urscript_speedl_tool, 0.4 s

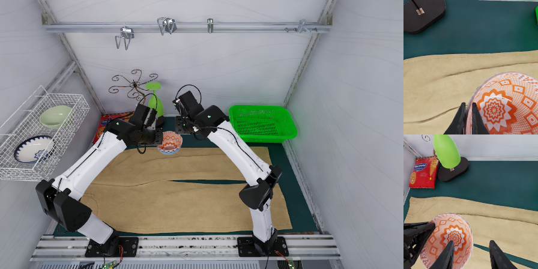R -69 539 511, -32 72 62, 95 23 22, 43. L -188 614 507, 16 81 56, 99 -13 -9, 9. Camera 867, 0 76 65, 100 -1 0

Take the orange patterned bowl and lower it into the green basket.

speedl(in_tool([-0.002, -0.001, 0.000, 0.00, 0.00, 0.00]), a=5) # right
rq_move(134) # right
speedl(in_tool([-0.002, 0.001, 0.000, -0.01, 0.00, 0.01]), a=5) # left
rq_move(255) # left
